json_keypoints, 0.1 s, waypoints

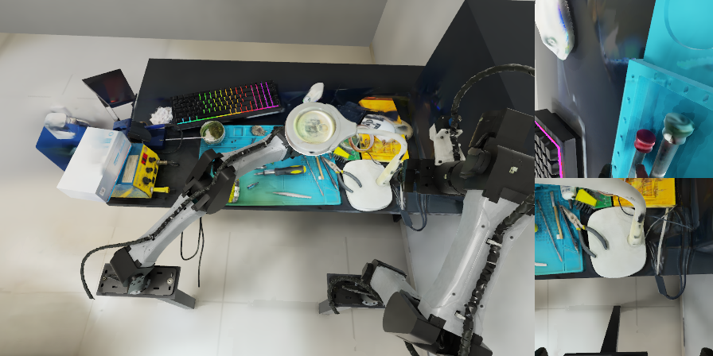R 190 -358 299, 46 -1 -89, -2 -100 0, 93. L 510 -115 25, 78 -3 -62, -61 -19 -77, 16. Camera -118 -35 849, 47 1 -88, 4 -100 1
{"right": {"points": [134.0, -356.4, 404.9, 190.5, -301.2, 298.3, 188.5, -414.3, 298.7]}, "left": {"points": [416.5, -111.4, 99.6, 499.5, -118.2, 11.3, 521.4, -111.3, 38.6]}}

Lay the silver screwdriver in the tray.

{"right": {"points": [133.9, -356.4, 404.9, 190.5, -301.1, 298.4, 188.5, -414.3, 298.8]}, "left": {"points": [408.5, -109.1, 132.2, 492.7, -119.0, 45.6, 514.0, -111.7, 72.4]}}
